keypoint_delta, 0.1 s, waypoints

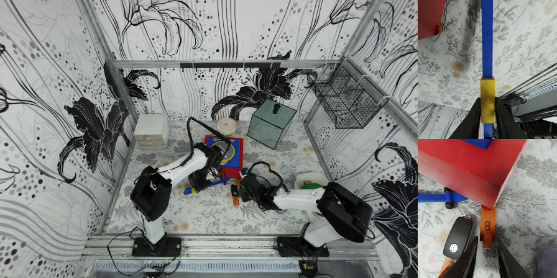R 172 870 389, -19 79 58, 95 -1 33, 34. L -64 787 351, -20 97 -14, 56 0 -83, 20. Camera 901, -1 77 63, 100 1 0

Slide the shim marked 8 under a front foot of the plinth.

R500486495497500498506499501 L485498490493500514510500489
